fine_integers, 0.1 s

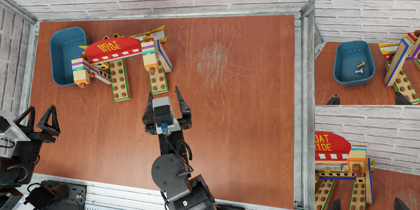R 381 -122 277, 95 25 -17, 25 -97 -2, 62. L 323 234 253, 94 8 -33, 9 -100 0, 61. Camera 318 -181 696, 9 17 -98, 7 -98 -17
38053,-12158,27728,-22617,-2641,-19032,6154,32281,23404,25330,-25151,-1103,-17952,6115

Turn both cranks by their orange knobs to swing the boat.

37760,-12547,27321,-22804,-2522,-19000,6246,32283,23382,24374,-25532,-318,-17883,6190
